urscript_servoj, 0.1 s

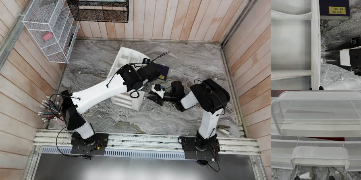R joints 28 112 29 55 -46 -21, 276 -23 30, 21 92 -32, 97 -23 -1, 32. L joints -57 92 91 -66 -21 -38, 250 27 220, 50 -12 -86, -25 -97 -1, 5. Camera -166 42 934, 47 2 -88, 4 -100 0
servoj([0.4847, 1.9589, 0.5020, 0.9678, -0.8012, -0.3626]) # right
rq_move(169) # right
servoj([-0.9973, 1.6056, 1.5959, -1.1479, -0.3600, -0.6696]) # left
rq_move(242) # left

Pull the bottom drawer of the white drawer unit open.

servoj([0.5503, 2.0350, 0.5755, 1.0288, -0.7361, -0.2977]) # right
rq_move(171) # right
servoj([-0.9996, 1.6056, 1.5969, -1.1649, -0.3479, -0.6713]) # left
rq_move(255) # left
